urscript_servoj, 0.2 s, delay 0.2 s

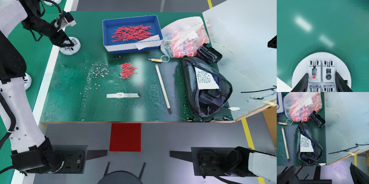R joints -12 78 99 -84 -5 -10, 281 -353 307, 47 -1 -88, 0 -100 1, 92. L joints 13 145 127 -61 25 62, 536 364 30, 27 -36 -89, -78 -62 1, 43. Camera 46 11 553, 39 0 -92, 1 -100 0
servoj([-0.2099, 1.3607, 1.7316, -1.4612, -0.0854, -0.1822]) # right
rq_move(0) # right
servoj([0.2280, 2.5261, 2.2199, -1.0669, 0.4419, 1.0831]) # left
rq_move(135) # left

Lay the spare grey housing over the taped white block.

servoj([0.1951, 2.3698, 2.0893, -1.0796, 0.4309, 1.0439]) # left
rq_move(255) # left
